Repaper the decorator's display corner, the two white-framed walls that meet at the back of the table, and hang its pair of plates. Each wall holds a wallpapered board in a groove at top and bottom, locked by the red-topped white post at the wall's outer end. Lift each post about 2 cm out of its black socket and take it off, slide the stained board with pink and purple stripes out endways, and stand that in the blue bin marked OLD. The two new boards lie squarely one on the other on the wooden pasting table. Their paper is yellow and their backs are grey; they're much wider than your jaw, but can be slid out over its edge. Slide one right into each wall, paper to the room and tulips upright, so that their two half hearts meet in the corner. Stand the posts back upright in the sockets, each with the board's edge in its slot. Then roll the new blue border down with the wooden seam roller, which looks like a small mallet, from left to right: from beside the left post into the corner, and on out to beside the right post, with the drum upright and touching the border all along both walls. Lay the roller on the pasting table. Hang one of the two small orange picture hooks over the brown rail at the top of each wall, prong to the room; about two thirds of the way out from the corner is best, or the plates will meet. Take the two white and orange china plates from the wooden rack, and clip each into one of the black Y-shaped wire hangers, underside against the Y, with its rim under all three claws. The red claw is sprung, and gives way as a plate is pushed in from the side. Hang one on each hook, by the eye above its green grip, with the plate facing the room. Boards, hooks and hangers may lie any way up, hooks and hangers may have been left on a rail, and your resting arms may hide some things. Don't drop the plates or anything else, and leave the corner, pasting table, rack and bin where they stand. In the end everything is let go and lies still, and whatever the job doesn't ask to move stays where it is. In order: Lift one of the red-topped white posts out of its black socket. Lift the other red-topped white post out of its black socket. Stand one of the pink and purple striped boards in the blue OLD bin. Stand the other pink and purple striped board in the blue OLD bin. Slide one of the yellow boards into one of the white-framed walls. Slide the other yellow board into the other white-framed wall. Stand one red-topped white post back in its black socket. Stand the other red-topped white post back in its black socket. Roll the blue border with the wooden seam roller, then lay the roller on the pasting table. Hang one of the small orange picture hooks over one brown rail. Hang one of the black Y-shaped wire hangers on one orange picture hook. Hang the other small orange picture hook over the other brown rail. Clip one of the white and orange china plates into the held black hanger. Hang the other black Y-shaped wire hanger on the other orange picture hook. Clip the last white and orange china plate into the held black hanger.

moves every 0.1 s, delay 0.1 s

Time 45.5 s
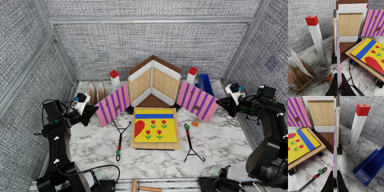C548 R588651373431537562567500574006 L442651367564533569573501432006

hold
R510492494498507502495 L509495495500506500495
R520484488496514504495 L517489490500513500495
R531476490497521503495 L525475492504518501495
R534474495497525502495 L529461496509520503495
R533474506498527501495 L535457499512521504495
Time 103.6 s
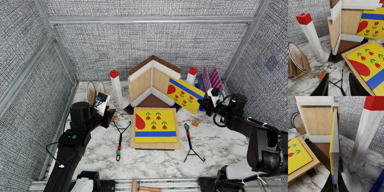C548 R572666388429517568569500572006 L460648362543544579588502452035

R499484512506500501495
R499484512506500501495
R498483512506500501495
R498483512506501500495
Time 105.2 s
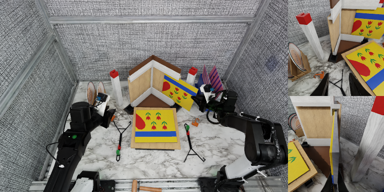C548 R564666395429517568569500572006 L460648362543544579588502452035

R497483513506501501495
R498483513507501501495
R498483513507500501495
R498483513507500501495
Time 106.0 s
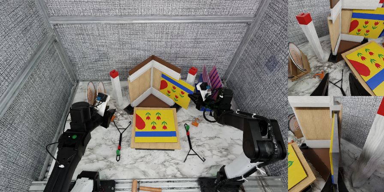C548 R561666398429517568569500572006 L460648362543544579588502452035

R496483514507501501495
R497483514507501501495
R496483514507501501495
R496483515507501501495
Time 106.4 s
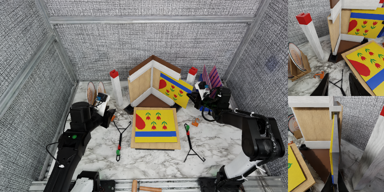C548 R559666400429517568569500572006 L460648362543544579588502452035

R496483515507501502495
R496483514507501502495
R496483514507501502495
R495483515507501501495
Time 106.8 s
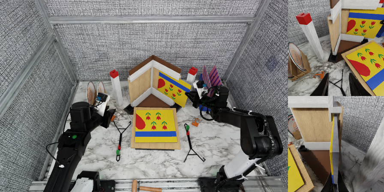C548 R557666401429517568569500572006 L460648362543544579588502452035

R495482515507501501495
R495483515507501501495
R496483514507501502495
R496483514507501502495
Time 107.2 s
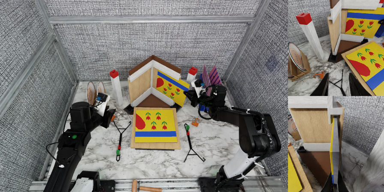C548 R555666403429517569570500572006 L460648362543544579588502452035

R496482514507501502495
R496482514507501502495
R496482514507501502495
R496482515507501502495
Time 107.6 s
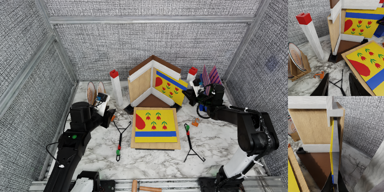C548 R553666405429517569570500572006 L460648362543544579588502452035

R495482515507501502495
R496482515507501502495
R496482514507501502495
R496482514507501502495
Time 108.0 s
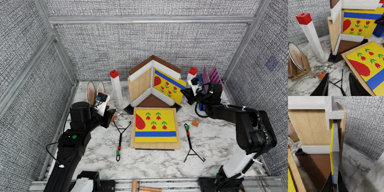C548 R551666407429517569570500572006 L460648362543544579588502452035

R496481514507502502495
R496481514507501502495
R495481514507501502495
R495481514507501502495
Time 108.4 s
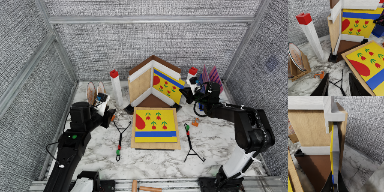C548 R549666409430517569570500572006 L460648362543544579588502452035

R497484511506501502495
R498487508505500502495
R498490507504500502495
R498493506503500502495
R497495505502499502495
R497496505
R497496505
R497496505
R497496505
R497496505
R497496505
R497496505
R497496505
R497496505
R499494503
R501493501502500501495
R504494499502500500495
R507495496
R509496496501500499495
R511496495
R507496498501501499495
R505496501
R505495503
R502495505501502500495
R500495507
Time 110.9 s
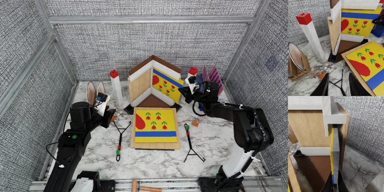C548 R548666409430517569570500571006 L460648362543544579588502452035

R501495508
R502497508
R501498507
R501498507
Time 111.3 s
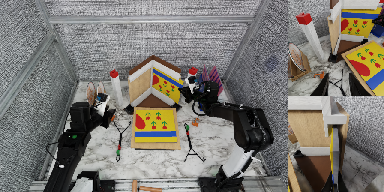C548 R548666410430517569570500571006 L460648362543544579588502452035

R501498507
R501498507
R501498507
R501498507
R501498507
R501498507
R501498507
R503497503501501500495
R504496498
R507497496
R510497494500500499495
R510496495501501499495
R507495495
R505495498
R504496501
R502496503501501500495
R501497505
R501497506
R502497507
R500498507
R500498507
R501498507
R501498507
R501498507
R501498507
R501498507
R501498507
R501498507
R503497503
R504497498501501500495
R507497496
R510498494500500499495
R510498494
R508498494500501499495
R506498497
R504498500
R503498502500502500495
R501498505
R502498506
R502498507
R501498507
R501498507
R501497507
R501498507
R501498507
R501498507
R501498507
R501498507
R501498507
R501498507501502500525 L502503498498504503540
R501498507501502500525 L505506496496507507540
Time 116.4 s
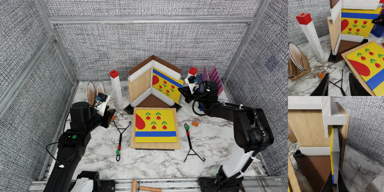C548 R548666410431518570571500571008 L460648362543544579588502452044

R500496505502500501519 L508512495493512512531
R496486502505497502500 L510516495492515515511
R494479500507495503500 L510519495491516518506
R494480499507495503500 L509522494490516519500
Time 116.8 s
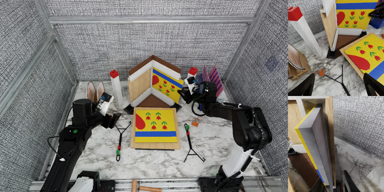C548 R550670412436523573575501566029 L462652362545554571582507444084

R498490489503494502500 L508521495490517519500
R504500479498494501500 L506520495491516519500
R513502471496495501500 L505519496491516520500
R519501465495496501500 L506520495490516520500
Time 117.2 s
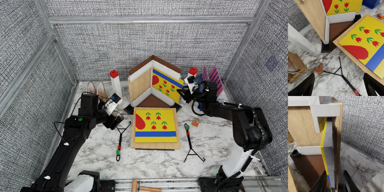C548 R549668410432520570572501569029 L466659362545569557570512430084

R521501465491498504507 L505520496490516520500
R518504466487498506507 L504521496490516520500
R511511466481498510500 L502522495489516521500
R507517466476498512500 L502521495489516521500
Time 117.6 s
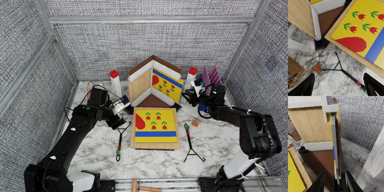C548 R555666403431521569571506570036 L470664363541580544557515419084

R505520466473498514500 L502521494489516521500
R504519467473497514500 L501521493489516520500
R504518467473498515500 L501521493489516520500
R504517466473497515500 L500521493488516521500
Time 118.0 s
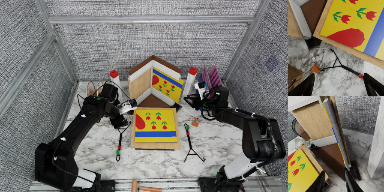C548 R557670396427528562568531566036 L473672363531591527537515408084

R503516465473497515500 L500520493488517521500
R503515465474497515500 L500520493488517521500
R502514464474497515500 L499520492487516521500
R502514464474497516500 L499519493487516521500
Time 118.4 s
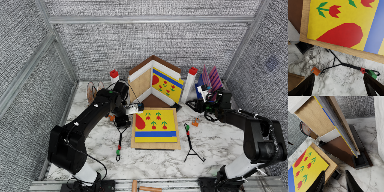C548 R559674389423531555562554557036 L477678364518597515519511402084

R502516465473497516500 L500519493488515519500
R502519465472497516500 L501518494489514518500
R501519464471497516500 L501516497493511513500
R501520463470497517500 L502514500496508509500
